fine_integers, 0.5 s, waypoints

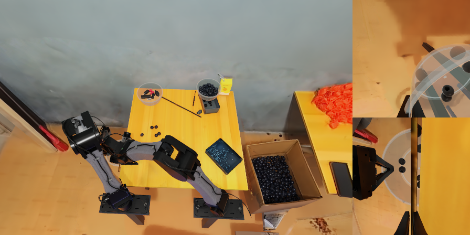R 208 259 11, 28 35 -89, 2 -93 -36, 7. L 261 352 -66, -1 -16 -99, 3 -99 16, 3. Camera -187 -27 1000, 54 2 -84, 5 -100 0
20803,25856,1148,-27471,411,-3993,684,26105,35172,-6618,29784,455,-115,333

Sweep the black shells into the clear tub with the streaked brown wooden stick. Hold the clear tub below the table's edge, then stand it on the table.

20064,21706,5806,-27401,349,-3552,0,26106,35171,-6627,29774,438,-124,0
